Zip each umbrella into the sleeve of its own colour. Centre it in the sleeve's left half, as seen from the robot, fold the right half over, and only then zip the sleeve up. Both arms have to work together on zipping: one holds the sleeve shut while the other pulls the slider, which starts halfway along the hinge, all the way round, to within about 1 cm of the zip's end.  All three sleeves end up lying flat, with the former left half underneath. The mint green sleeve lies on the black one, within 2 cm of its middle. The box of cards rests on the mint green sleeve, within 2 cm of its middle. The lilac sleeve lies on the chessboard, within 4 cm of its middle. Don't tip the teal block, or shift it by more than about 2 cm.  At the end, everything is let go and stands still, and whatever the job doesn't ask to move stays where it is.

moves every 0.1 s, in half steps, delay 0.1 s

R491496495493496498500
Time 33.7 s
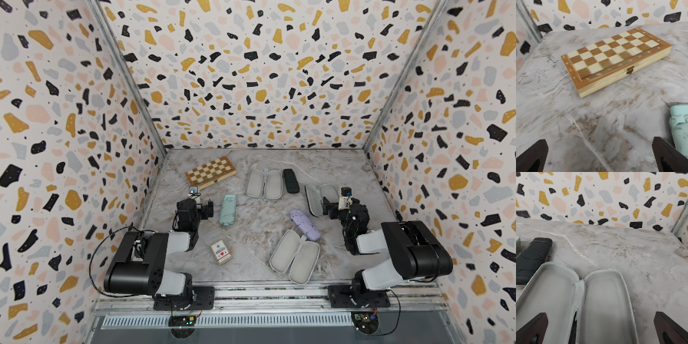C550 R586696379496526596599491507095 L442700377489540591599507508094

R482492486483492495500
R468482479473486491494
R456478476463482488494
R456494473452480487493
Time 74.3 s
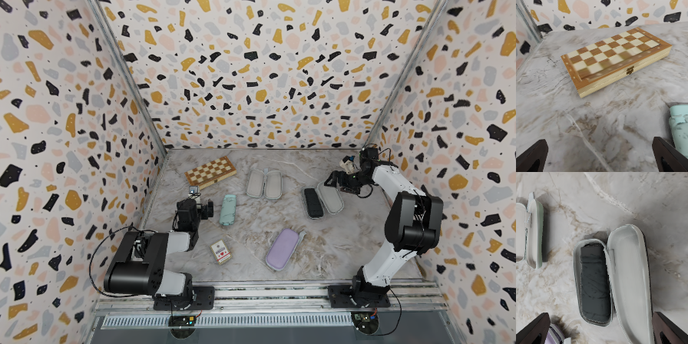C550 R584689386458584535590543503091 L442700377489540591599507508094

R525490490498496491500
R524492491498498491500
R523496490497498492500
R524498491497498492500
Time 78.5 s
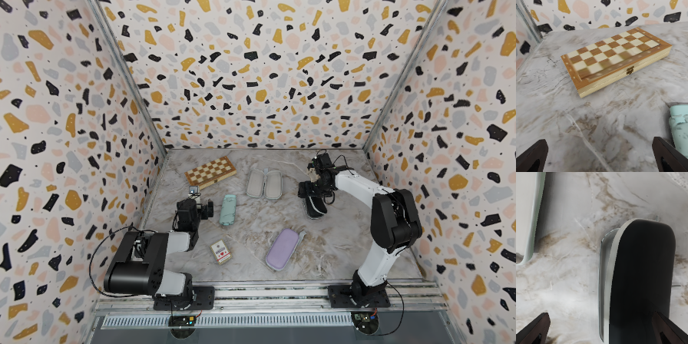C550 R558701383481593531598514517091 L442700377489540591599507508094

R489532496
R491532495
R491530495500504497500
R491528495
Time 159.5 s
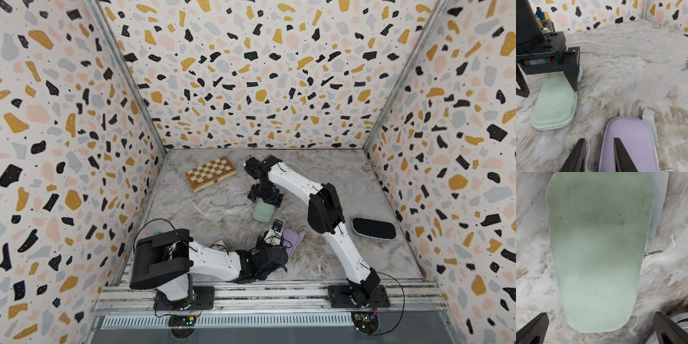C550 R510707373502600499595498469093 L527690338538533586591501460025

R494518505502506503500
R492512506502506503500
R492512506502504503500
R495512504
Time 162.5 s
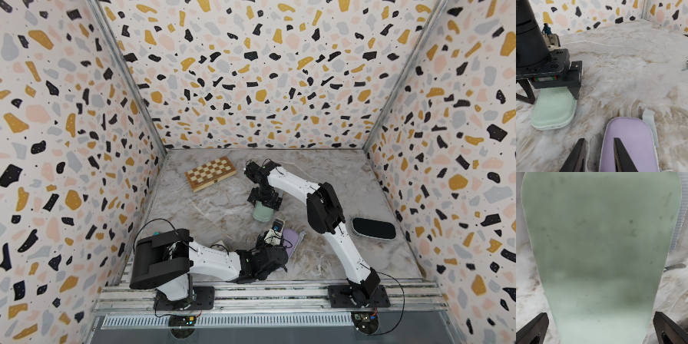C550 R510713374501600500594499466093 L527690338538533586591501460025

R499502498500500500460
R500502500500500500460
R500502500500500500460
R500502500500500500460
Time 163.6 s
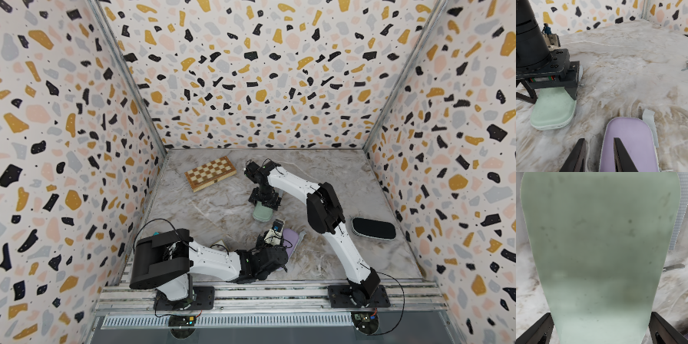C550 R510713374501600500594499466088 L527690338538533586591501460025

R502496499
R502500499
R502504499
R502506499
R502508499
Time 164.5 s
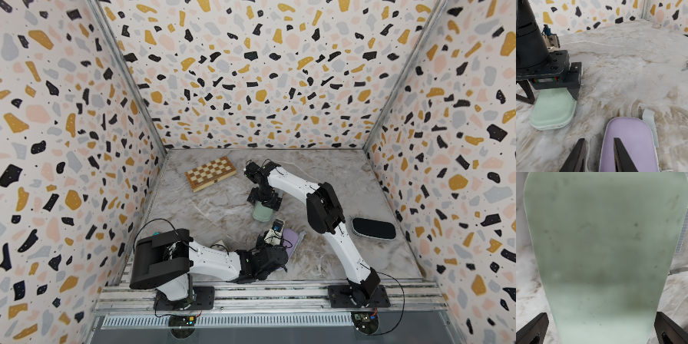C550 R509714375500600501594500466093 L527690338538533586591501460025

R503502498
hold
hold
R500500497499500498460
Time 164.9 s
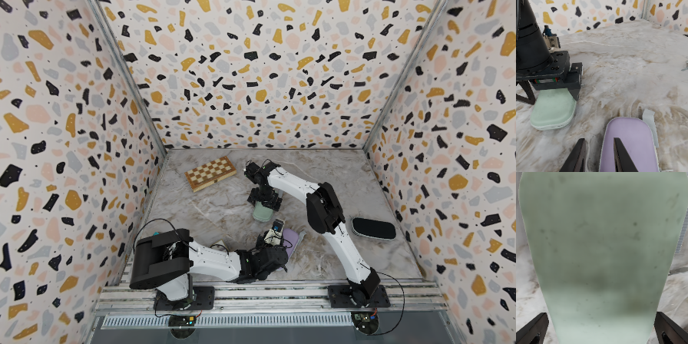C550 R510714375501600501594500466093 L527690338538533586591501460025

R500500497499500498460
R502500499500500500460
R503500500500502500460
R502500499500500500460
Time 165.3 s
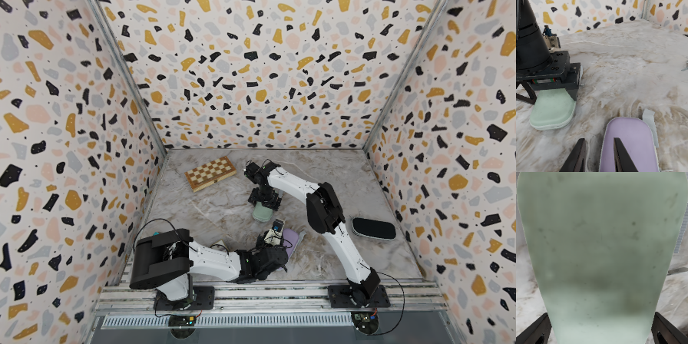C550 R510714374501600501594500466087 L527690338538533586591501460025

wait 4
R515500503500508500490
R529500508500516500490
R554500514499528498490
R579500522499542498490
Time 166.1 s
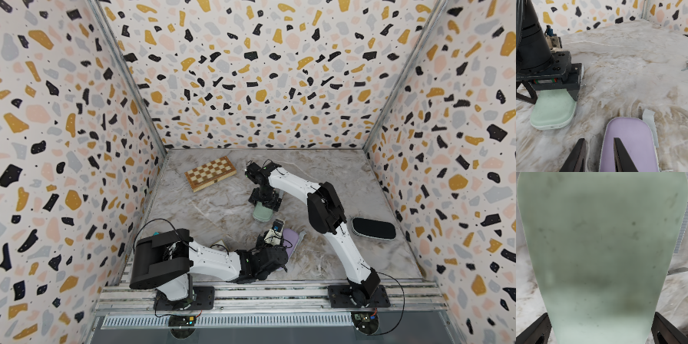C550 R510714374500600501594500465086 L527690338538533586591501460025

R569500522499536498490
R572500527499542498490
R571500528502544499490
R579500527502552496490
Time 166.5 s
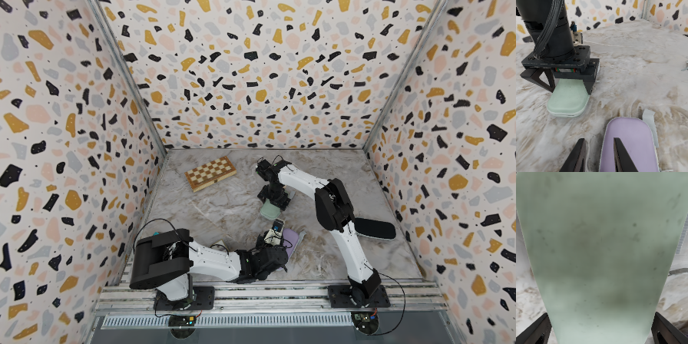C550 R520714378499600499585500448086 L527690338538533586591501460025

R589500529502556496490
R594500536503558495490 L511504507
R600500536502560493490 L523506513
R600500536502560493490 L547514527499498498500
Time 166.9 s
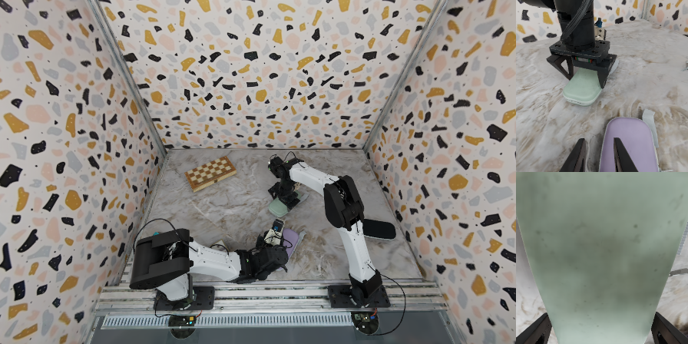C550 R530714381498600498571500430086 L527690338538533586591501460025

R603502534504560492490 L565520538498498501500
R580502524503544490490 L553518532
R572502520503540490490 L556518532497500500500
R567502521503536490490 L562522533
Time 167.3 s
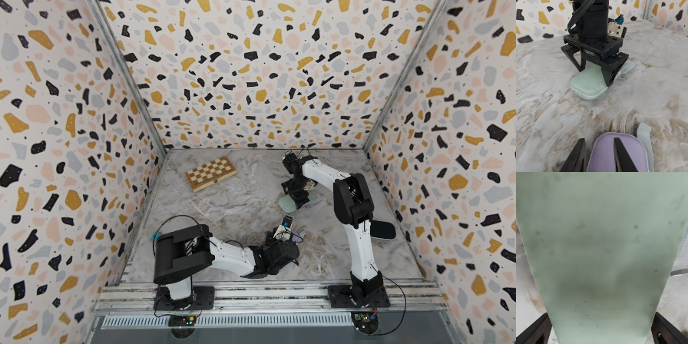C550 R544714387497600498548500412086 L535692343535533587593501462025

R573502519501538489490 L578528541496500501500
R583502521500542490490 L580532544
R586502522500544490490 L579534542
R584502520500542490490 L576536542497502505500
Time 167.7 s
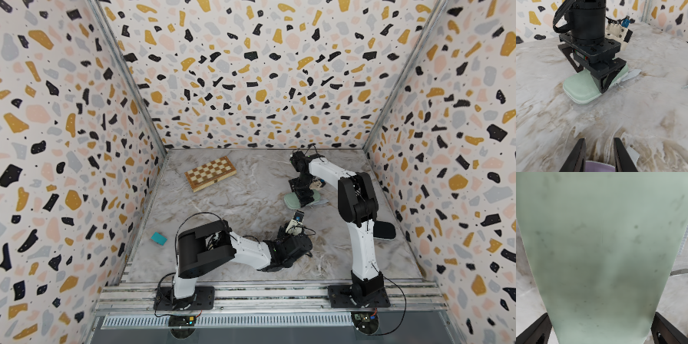C550 R550714390497600499535500406086 L545694348534533588593499464025

R563502512500530490490 L551536529495502507500
R560502511500530490490 L549538527496502508500
R560502511500532490490 L553542529496502508500
R568502512500536490490 L569546540496500508500
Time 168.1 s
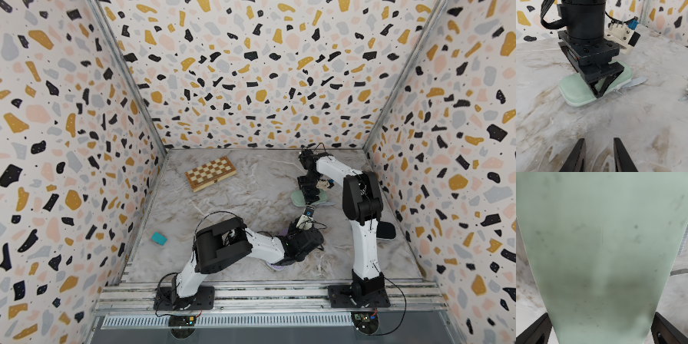C550 R559714393497600499517500402086 L557696355534532588594498465025

R560502511500530490490 L549544530495502509500
R561502510499530488490 L546546530495502509500
R560504511497532490490 L550548532496502511500
R567502514497538490490 L568550541496500508500
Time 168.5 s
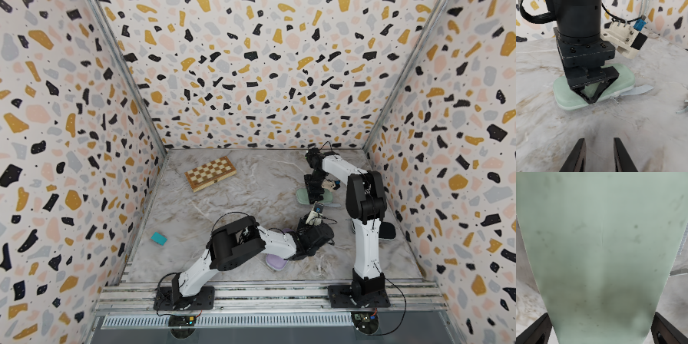C550 R566713395497600500505500400086 L565698359533532589594498466025

R558502513498530491490 L545552528496502511500
R562504515498530491490 L542554528494502512500
R562504517498530491490 L548554531494502512500
R565504518498532491490 L561554539496500508500
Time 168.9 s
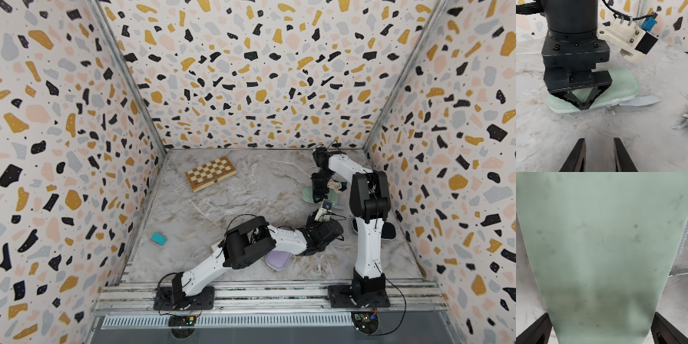C550 R574713397497600500488499401086 L577701365532531589594497467025

R556504517498526491490 L542556531496502511500
R550506512498522491490 L530560522496502514500
R539508510497516492490 L526556520496502514500
R535508508497514492490 L529548521496502511500
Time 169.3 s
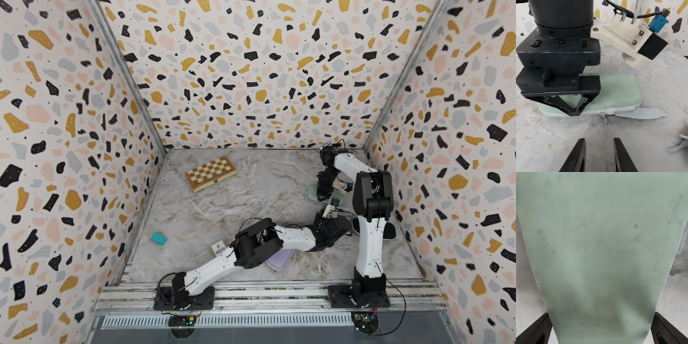C550 R580713399497600500476499403086 L585704370531530590595497468025

R535508508497512492490 L522548518496502511500
R533510507497512492490 L515550516494502512500
R529510505497510492490 L508550514494502512500
R525510503497508492490 L507550512494502512500
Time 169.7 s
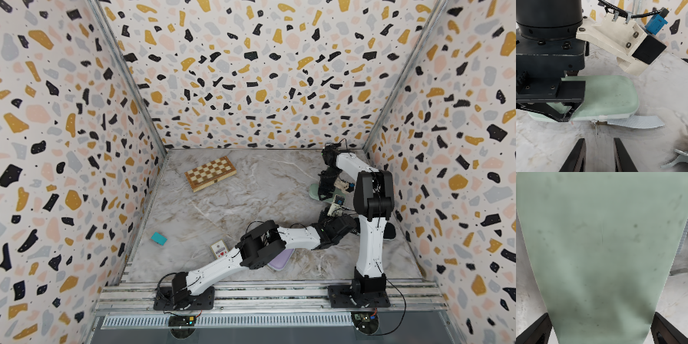C550 R583713400497600500472499404086 L590705373531530590595497468025

R522510503497506492490 L506548511494502512500
R521510504497504492490 L509546511496502511500
R521510504497504492490 L509548511496502511500
R521510504497504492490 L506548511496502511500
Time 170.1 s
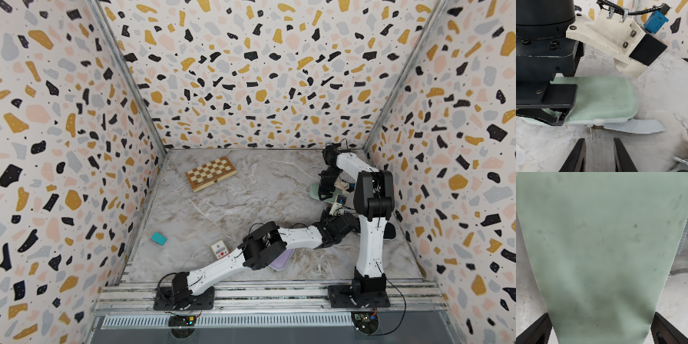C550 R583713400497600500471499404086 L592706374531530590595497469025

R520510502497504492490 L501548507496502511500
R517510499497502492490 L495544507496502511500
R513510497497502492490 L494542505495502509500
R512510496497502492490 L494540505496502508500
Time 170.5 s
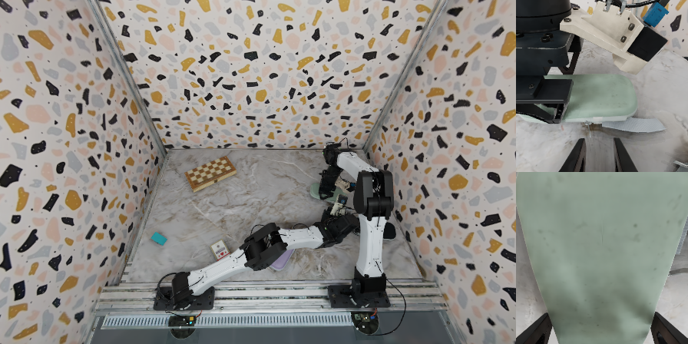C550 R584713401498600500470499405086 L593707375530531590595498469025

R512508496498500494490 L494538505496502508500
R509508495 L497538505496502508500
R508508494 L495536504496502508500
R506508495 L497528502497502505500
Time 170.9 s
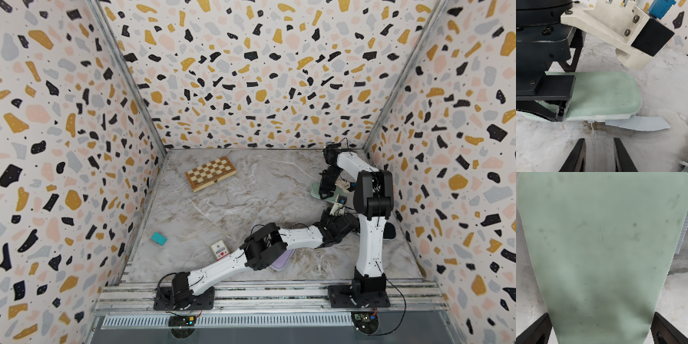C550 R585713401499600500469500405086 L593709375530532590595499469025

R505508493 L500514500
R505508493 L503498498
R505508493 L503496498
R505508493 L502496499
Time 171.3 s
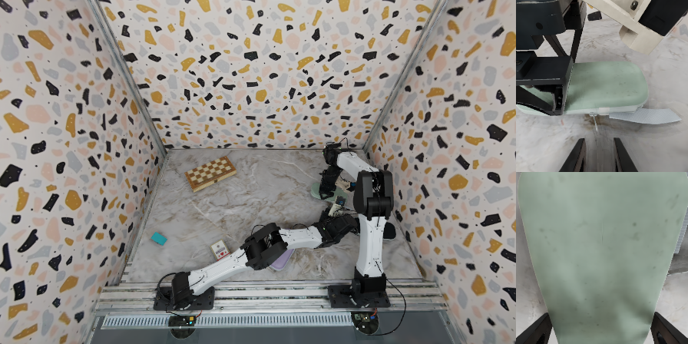C550 R585713402500600500469500405086 L592712375530534589595501468025

R503508495 L502496499
R503508495 L502496499
R503508495 L502496499
R503508495 L502496499
R502508493 L502496499
R502508493 L502496499
R502508493 L502496499
R502508493 L502496499
R502508493 L502496499
R502508493
R502508493
R502508493
R502508493
R502508493 L499502506
R502508493 L499506511
R502508493 L500508516500500500494
R502508493 L500512520500500500494
R502508493 L499520524
R502508493 L497528525
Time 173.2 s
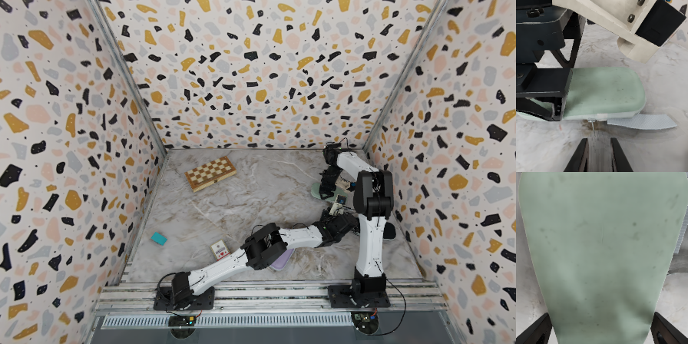C550 R585713402500600500469500405086 L593711376531532590595499468019

R502508493 L497530525
R502508493 L496528518
R502508493 L496524511498502507500
R502508493 L497522505498502507500
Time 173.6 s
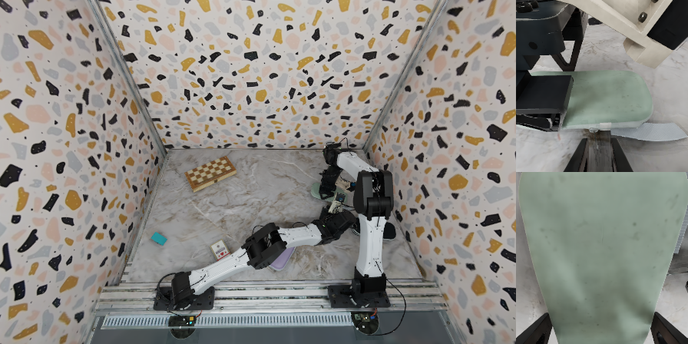C550 R585713402500600500469500405086 L594712379530532590595499468019

R502508493 L497520502
R502508493 L495520504
R502508493 L495522504
R502508493 L495520504
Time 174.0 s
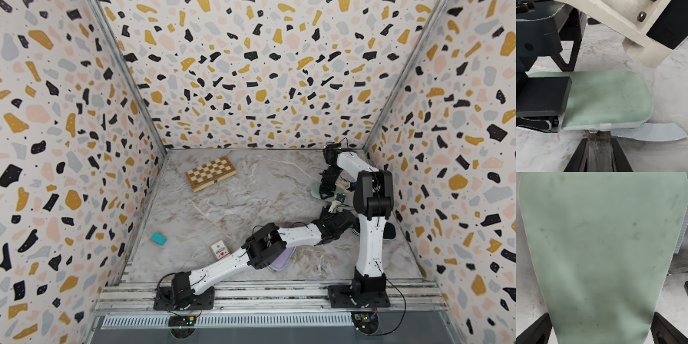C550 R585713402500600500469500405086 L594712380531532590595500468019

R502508493 L495518504
R502508493 L497508502
R502508493
R502508493 L501492502
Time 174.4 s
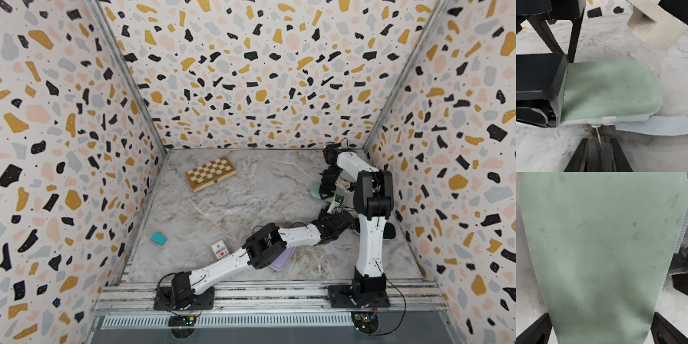C550 R585713402500600500469500405086 L593716380530534589595502468019

R502508493 L503492500
R502508493 L502492499
R502508493 L502492499
R502508493 L500494500
R502508493 L502494499
R502508493 L500494500
R502508493 L500494500
R502508493 L500494500
R502508493 L500496500
R502508493 L500496500
R502508493 L500496500
R502508493 L500496500
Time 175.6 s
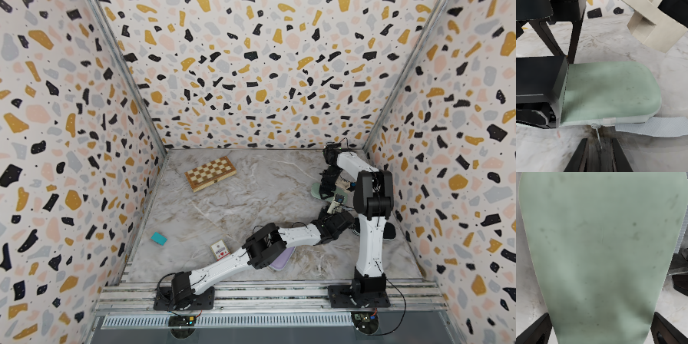C550 R585713402500600500469500405086 L593715380530534589595502468019

R502508493 L500496500
R502508493
R502508493 L500496500
R502508493 L500494500
R502508493 L500494500
R502508493 L502492499
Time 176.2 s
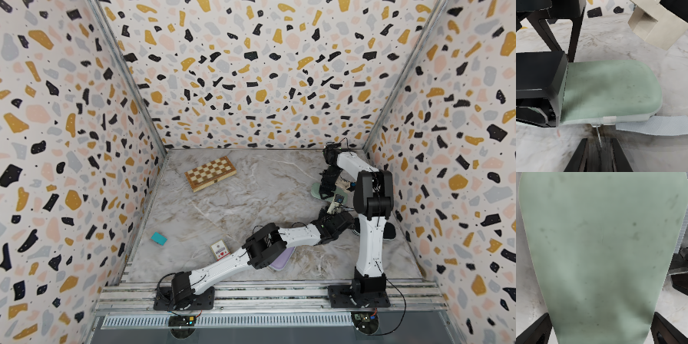C550 R585713402500600500469500405086 L593716380530534589595502468019

R502508493 L502492499
R502508493 L501494502500500497491
R502508493 L501494502500500497491
R502508493 L501496502500500497492
R502508493 L502496503
R502508493 L502496503500500500493
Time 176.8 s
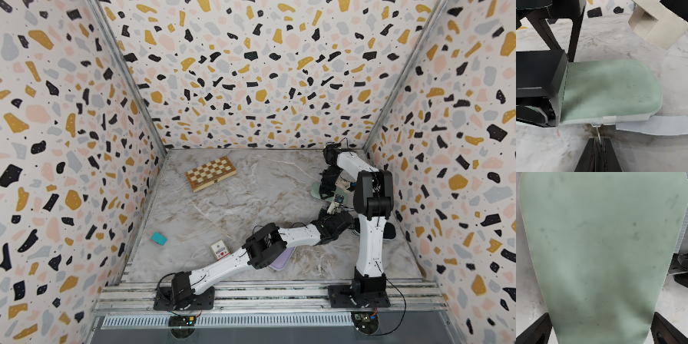C550 R585713402500600500469500405086 L593716380530534589595502468006

R502508493 L502496503500500500495
R502508493 L502496503
R502508493 L502496503
R502508493 L502496503
R502508493 L502496503
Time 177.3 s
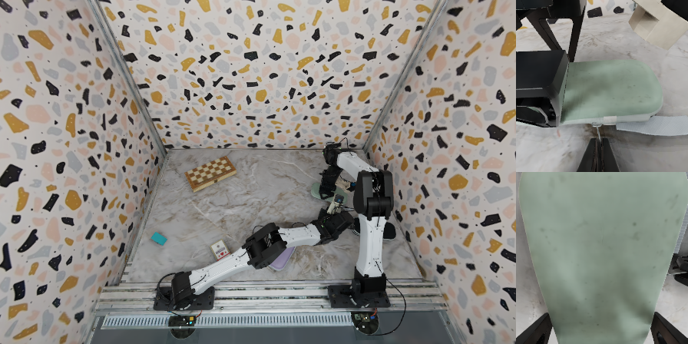C550 R585713402500600500469500405086 L593716380530534589595502468004

R502508493 L504496502
R502508493 L504496502
R502508493 L504496502
R501508494 L502496503
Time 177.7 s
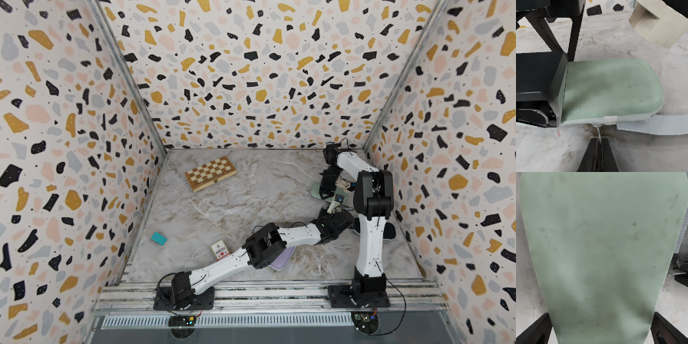C550 R586713402500600500469500405086 L593716380530535589594503467004

R501508494 L501496502
R499508493 L501496502
R499508493 L501496502
R499508493 L501496502
R499508493 L501496502
R499508493 L501496502
R499508493 L501496502
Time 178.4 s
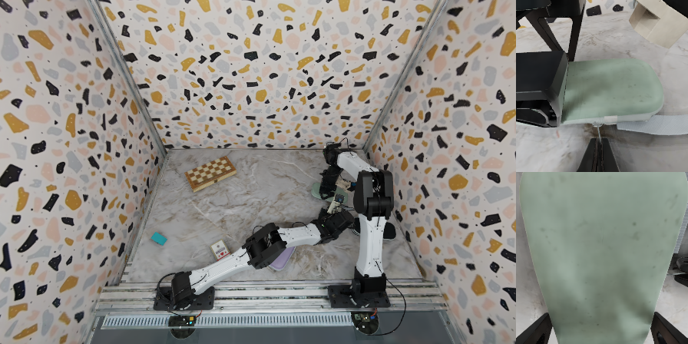C550 R586713402501600500469501405086 L593716380530535589594502467004

R499508493 L501496502
R498508494 L500496500
R497508492 L500496500
R497508492 L498496501
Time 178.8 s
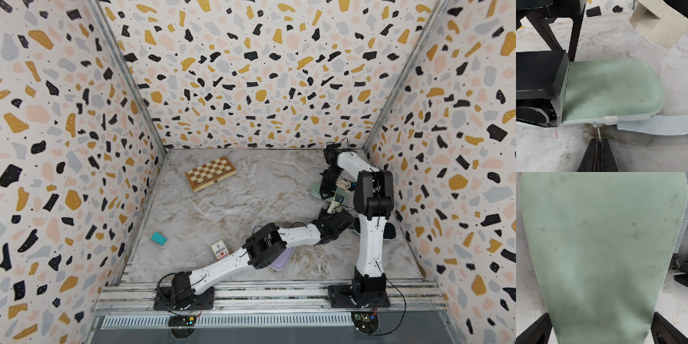C550 R586713402501600500469501405086 L593716380530535589594502467004

R497508492 L498496501
R497508492 L498496501
R497508492 L498496501
R497508492 L498496501
R497508492
R497508492
R497508492
R497508492
R497508492
R510508490495500497490 L482496506
R522508486492500493490 L465496510
R534508481491498489490 L450496514
R545508480490496485490 L438498521
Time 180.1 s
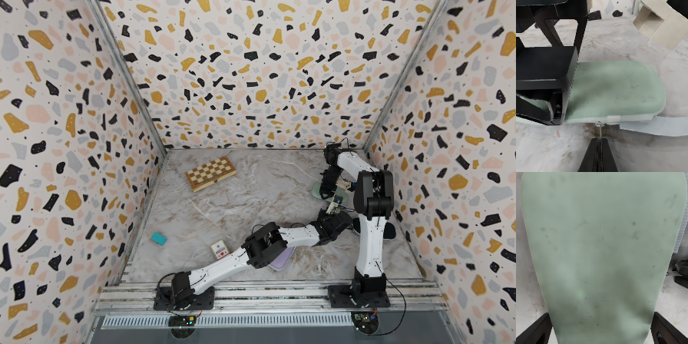C550 R586713401501600500467500406086 L592716380532532589594500466003

R550508483492494483490 L435498523497496505499
R553508486492492483490 L433498522497492505499
R554508488494492482490 L429498523497490505499
R553508489494492482490 L426498525497488505499
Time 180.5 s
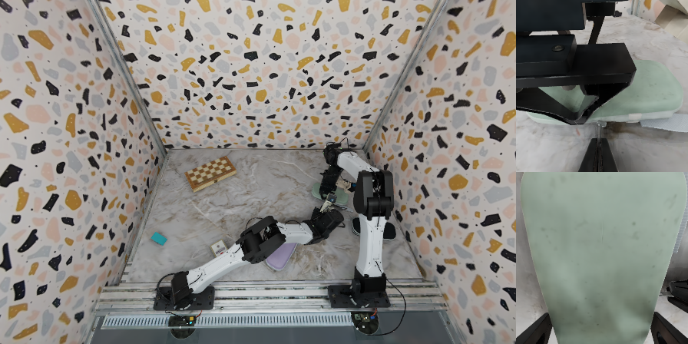C550 R586713401501600499466500406086 L587716381536531588593500462003

R554508491494492482490 L421498529495488507499
R552508492495492484490 L421498529495488507499
R552510492495488484490 L423498528495490507499
R552510492496486482490 L424498526495494507499
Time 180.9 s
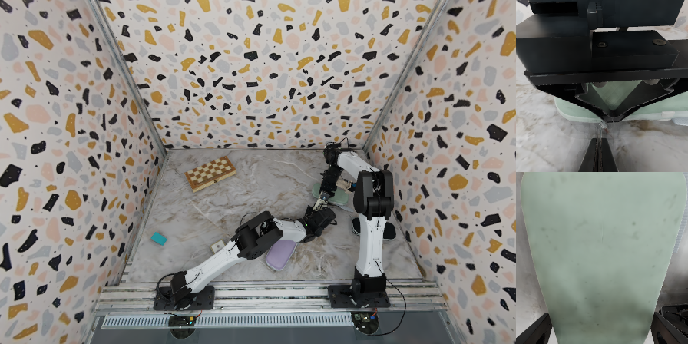C550 R586713401501600499467499406086 L580715384535531588593500463002

R552510492495474484490 L434498519495498507499
R549510492494462482490 L443498509495504504499
R548510490492452483490 L459498499495508504499
R548510490492446483490 L460498498497508505499
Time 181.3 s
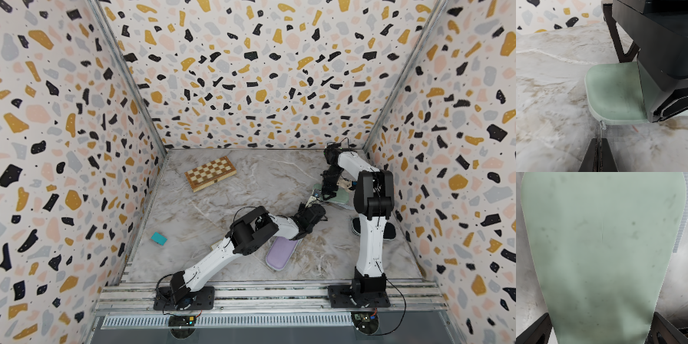C550 R587713400501600498476499403086 L573715387536531588593500462002

R548510490493442485490 L461500505495504507499
R547510489492440486490 L460500514495502507499
R547510491493440485490 L460500514495502507498
R547510491493436485490 L460500514495502507498
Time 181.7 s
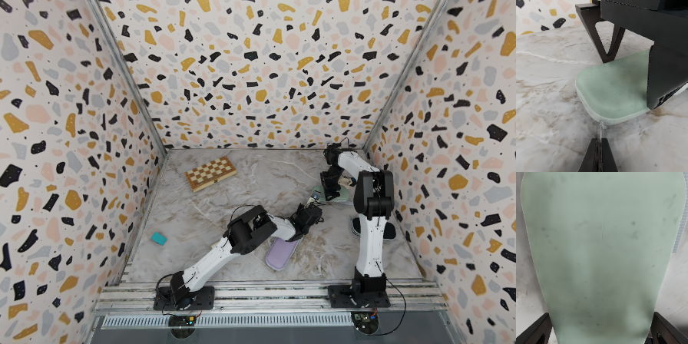C550 R586713399502600497503497400086 L573715384545531584588499453003

R544510491492436486490 L460502514496504508498
R543510489493434488490 L460502517496504508498
R540510489491432489490 L460502524497502510498
R539512488491432489490 L461502528496502511498
